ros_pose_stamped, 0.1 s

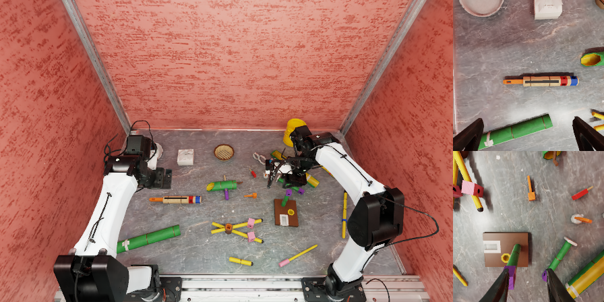R 330 -166 157, 4 28 -96, 100 -9 1, 37. L 298 305 205, 39 0 -92, 0 -100 0, 94. Camera -116 61 883, 63 -1 -77, 0 -100 1
right_pose: {position: {x: 0.3305, y: -0.1660, z: 0.1567}, orientation: {x: -0.729, y: -0.669, z: -0.110, w: 0.092}}
right_gripper: {position: 0.0368}
left_pose: {position: {x: 0.2976, y: 0.3048, z: 0.2053}, orientation: {x: -0.980, y: 0.001, z: -0.197, w: 0.000}}
left_gripper: {position: 0.0944}

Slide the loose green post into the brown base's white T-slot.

right_pose: {position: {x: 0.3216, y: -0.1732, z: 0.1625}, orientation: {x: -0.729, y: -0.671, z: -0.099, w: 0.092}}
right_gripper: {position: 0.0370}
left_pose: {position: {x: 0.2975, y: 0.3048, z: 0.2054}, orientation: {x: -0.981, y: 0.001, z: -0.196, w: 0.000}}
